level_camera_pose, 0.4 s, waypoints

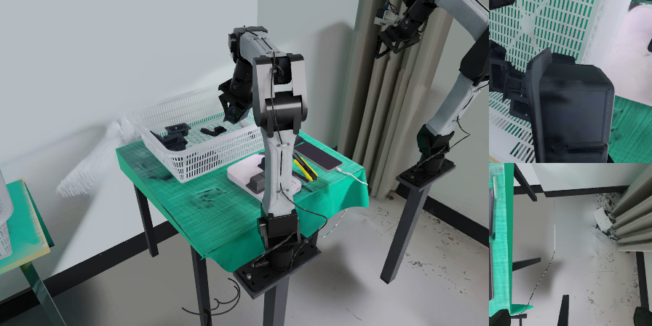R 468 380 1154, -26 88 39, 83 0 56, 92. L -34 480 905, -24 95 22, 77 32 -55, 34. Camera 692, 0 58 81, 100 0 0
R617595538474588539583500556092 L492620476476595522577532445034

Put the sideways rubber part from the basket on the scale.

R617595538473588539583501556092 L500636461481594527566533433000
